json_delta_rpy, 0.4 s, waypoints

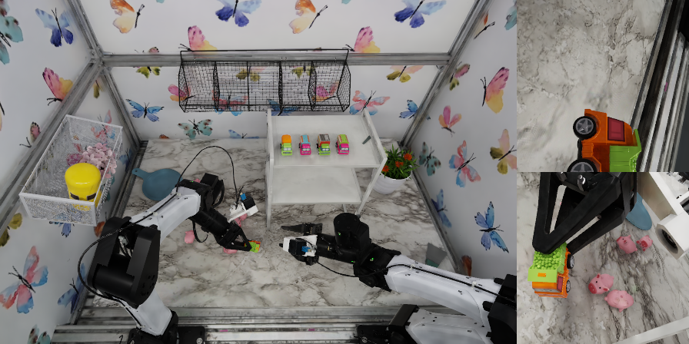R 218 -11 178, 39 86 -34, 80 -13 58, 40. L 219 97 129, -27 -71 -65, -70 -31 64, 24. Camera -126 68 872, 63 -1 -77, -1 -100 1

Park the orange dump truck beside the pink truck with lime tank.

{"right": {"position": {"x": -16.1, "y": -1.3, "z": -1.4}, "rotation": {"roll": 0.8, "pitch": -5.5, "yaw": 5.6}}, "left": {"position": {"x": 8.0, "y": -11.2, "z": 20.6}, "rotation": {"roll": -9.6, "pitch": 2.8, "yaw": -1.0}, "grip": 0.22}}
